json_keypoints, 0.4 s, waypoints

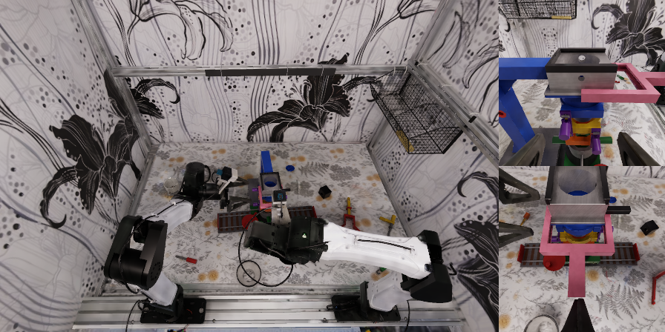R 188 -21 250, 71 4 -70, 5 -100 0, 0. L 319 70 222, 9 -98 -15, -100 -9 0, 71. Camera -129 58 897, 64 0 -77, -1 -100 -1
{"right": {"points": [102.8, -25.0, 333.9, 187.6, -10.6, 249.6, 188.7, -30.5, 249.6]}, "left": {"points": [308.5, 188.1, 239.7, 273.8, 66.0, 221.7, 364.1, 74.0, 221.5]}}

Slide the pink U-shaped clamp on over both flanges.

{"right": {"points": [116.9, -22.0, 332.6, 201.2, -6.9, 247.9, 202.3, -26.8, 247.8]}, "left": {"points": [309.7, 187.4, 242.4, 273.4, 65.5, 224.5, 364.7, 72.5, 225.7]}}
